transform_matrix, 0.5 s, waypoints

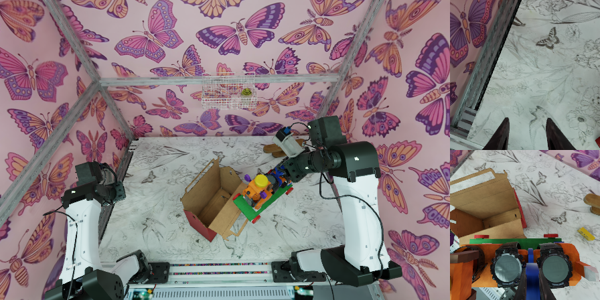R 238 -204 395, 43 41 -80, 62 -78 -7, 12. L 244 402 216, 46 16 -87, 35 -94 1, 40. Camera -107 -27 906, 63 0 -77, -1 -100 -1
right matrix: 0.658 0.616 0.434 0.238 0.461 -0.785 0.415 -0.204 0.596 -0.073 -0.800 0.395; gripper: 0.012
left matrix: 0.817 0.347 0.461 0.244 0.305 -0.938 0.164 0.402 0.489 0.007 -0.872 0.216; gripper: 0.040

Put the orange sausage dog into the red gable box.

right matrix: 0.535 0.744 0.401 0.229 0.558 -0.668 0.493 -0.134 0.634 -0.040 -0.772 0.405; gripper: 0.000
left matrix: 0.817 0.348 0.460 0.244 0.307 -0.937 0.164 0.402 0.488 0.008 -0.873 0.216
